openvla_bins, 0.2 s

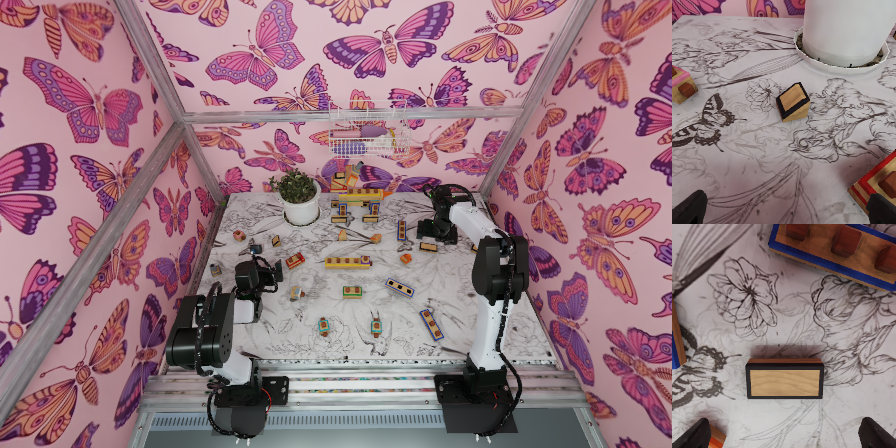R 349 57 1016, 6 45 89, 97 17 -15, 86. L -242 133 974, 3 -43 90, 100 -1 -4, 91. Camera 908, -2 -62 -79

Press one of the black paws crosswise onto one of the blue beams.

128 135 142 129 128 128 239 128 128 128 128 128 128 255
